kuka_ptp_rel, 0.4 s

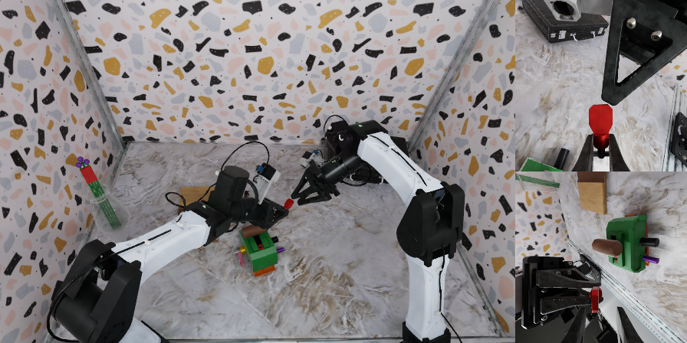R joints 20 121 116 -85 -53 12, 342 -49 211, -25 75 -61, -2 -63 -78, 28. L joints -34 87 56 -1 30 -12, 310 -4 189, 34 -82 -45, -72 -54 44, 14. Camera -136 88 848, 66 -4 -75, -2 -100 3

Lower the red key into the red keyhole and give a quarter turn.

R: PTP_REL {A1 1.25, A2 -1.27, A3 -3.56, A4 4.45, A5 0.23, A6 2.55}
R: GRIP(27.9)
L: PTP_REL {A1 -0.01, A2 0.00, A3 -0.22, A4 0.16, A5 -0.15, A6 0.00}
L: GRIP(0.0)
